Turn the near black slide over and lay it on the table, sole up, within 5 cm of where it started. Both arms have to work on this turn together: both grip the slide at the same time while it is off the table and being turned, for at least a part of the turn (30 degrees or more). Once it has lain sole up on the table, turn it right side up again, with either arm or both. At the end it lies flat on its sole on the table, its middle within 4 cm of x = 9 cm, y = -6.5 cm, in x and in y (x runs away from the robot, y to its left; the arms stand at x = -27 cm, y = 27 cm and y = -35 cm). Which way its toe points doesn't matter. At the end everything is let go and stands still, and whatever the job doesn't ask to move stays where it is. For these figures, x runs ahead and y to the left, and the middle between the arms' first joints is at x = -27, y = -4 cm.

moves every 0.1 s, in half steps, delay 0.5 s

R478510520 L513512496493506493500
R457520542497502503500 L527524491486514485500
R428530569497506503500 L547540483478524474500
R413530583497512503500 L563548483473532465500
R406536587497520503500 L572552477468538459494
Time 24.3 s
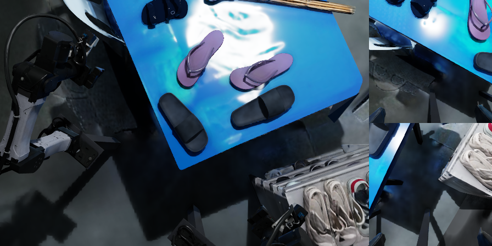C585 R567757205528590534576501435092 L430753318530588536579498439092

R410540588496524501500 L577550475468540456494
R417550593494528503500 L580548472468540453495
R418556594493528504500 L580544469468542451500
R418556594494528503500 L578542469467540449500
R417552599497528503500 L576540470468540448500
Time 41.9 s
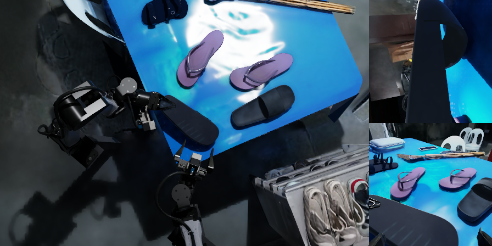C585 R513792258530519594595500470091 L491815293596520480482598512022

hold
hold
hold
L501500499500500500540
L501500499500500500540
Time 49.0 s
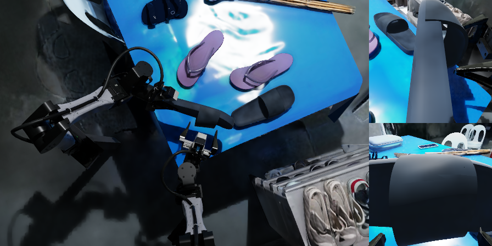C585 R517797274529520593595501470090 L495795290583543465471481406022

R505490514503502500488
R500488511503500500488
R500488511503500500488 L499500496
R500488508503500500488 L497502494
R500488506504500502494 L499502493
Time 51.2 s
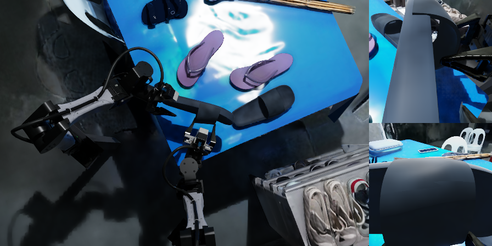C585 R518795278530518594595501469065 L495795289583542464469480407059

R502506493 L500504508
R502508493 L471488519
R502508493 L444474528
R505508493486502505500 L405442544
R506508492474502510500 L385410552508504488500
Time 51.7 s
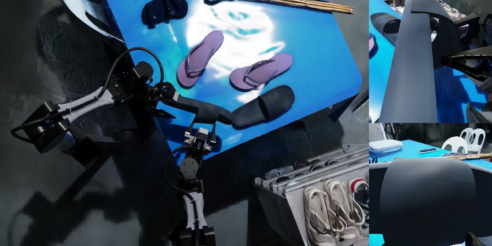C585 R518795278530518594595501470065 L495795289583542464469480407073

R506494492462504518500 L398404546514508479500
R505452506466506528500 L421412538519512474500
R508430517470508533500 L458440517516512477500
R506432521470510536500 L486460508516510479500
R504450519466510537500 L499472499511508482500
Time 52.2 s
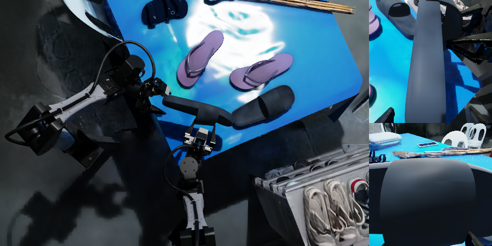C585 R518801276530528591595498469065 L483795294580549465476472407073

R502464517463510537500 L499476496505506487500
R502486520459510535500 L497478497502504490500
R502506514452508533500 L497478497500502492500
R501516513449508533500 L499480499500500492500
R499518514449508533500 L499486499
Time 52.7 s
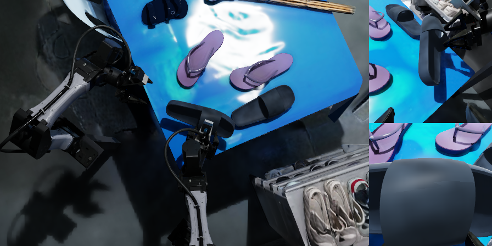C585 R520806271529565571594494467065 L470786300581547465473477406073

R501532516449508533500 L500494500
R501548513449508533500
R500564511462508527500
R498574510474506522500 L500504500
R496556504484504515500 L499506499
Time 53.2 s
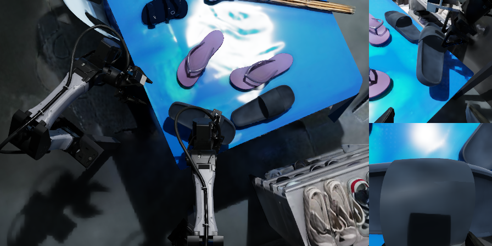C585 R522806269517593532593496463065 L470783299583544465470481407073

R494536503491502511500 L499506499
R496522501497502508500 L499506499
R496524498495502507500 L499506499
R497524497494502508500 L499506499
R496524496494502508500 L499506499
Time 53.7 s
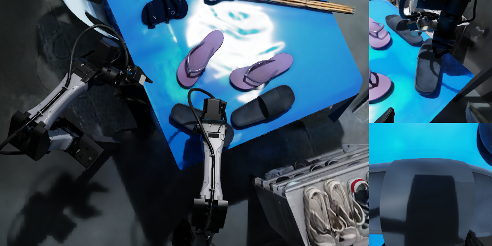C585 R523818270504600502591497460065 L470782300583542465470482407073

R496524496494502508500 L499506499
R496524496494502508500 L499506499
R496524496494502508500 L499504499
R496524496494502508500
R496522496495500507500
R494522497494500505500
R496522496494500505500
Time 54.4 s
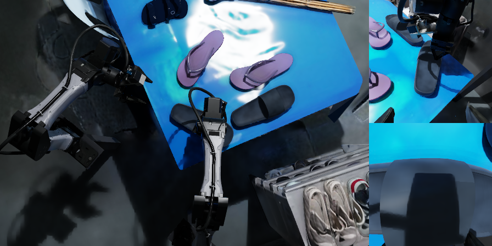C585 R523820270503600500591497459065 L470782300583542465470481407073

R494522497494500505527
R494522497494500505527
R496520490493500504516
R500500494
R502490496
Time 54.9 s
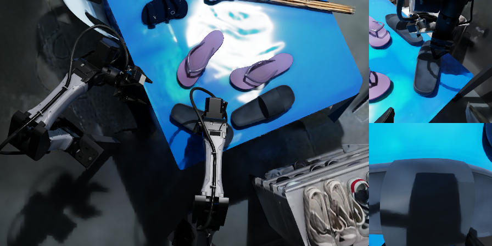C585 R523820270502600500591499459065 L470783299583542465470481407073

R502492496
R502460496
R502428496503500497500
R496380490519500491500
R492342494540500485500
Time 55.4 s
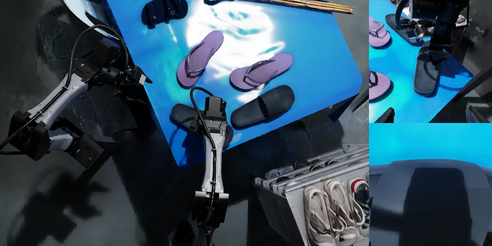C585 R522824270499600498591500459091 L470783299583542465470481407073

R487344482547500481500
R485370475548502478500
R487430477529500481500
R494472481510502488500
R502490493505502490500
R501488499505502490500
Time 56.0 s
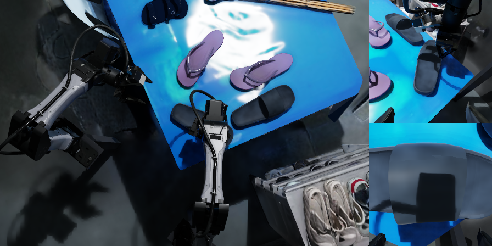C585 R522811266500600503591501458091 L470783300583543465470481406073

R500486500506502492500
R500484500506502492500
R499484499506500495500
R499484499504500496500
R500486500
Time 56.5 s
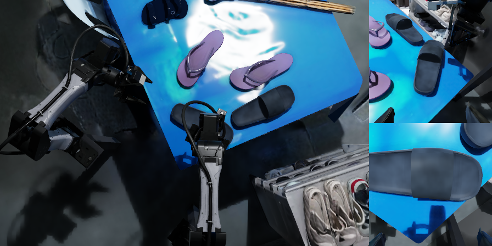C585 R520800264506598518591502459091 L470783300583543465470481406073

R499494501
hold
hold
hold
hold
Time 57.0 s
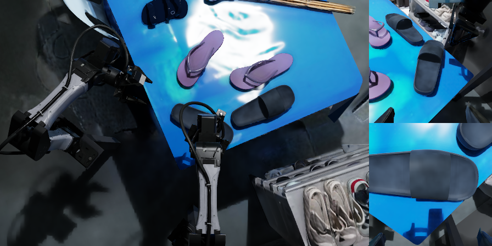C585 R520799264509598519591500458091 L470783300583543465470481406073

hold
hold
hold
hold
hold
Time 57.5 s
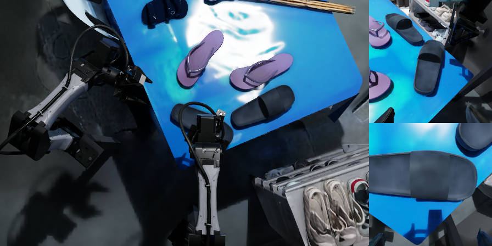C585 R520799264510598520591499458091 L470783300583543465470481406073

hold
hold
hold
hold
hold
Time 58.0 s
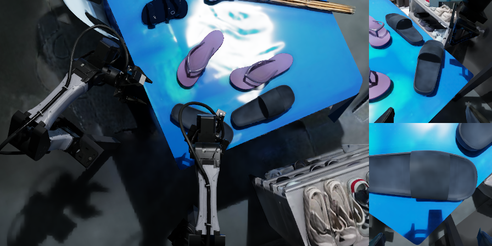C585 R520799264510598520591499458091 L470783299583543465470481407073

done
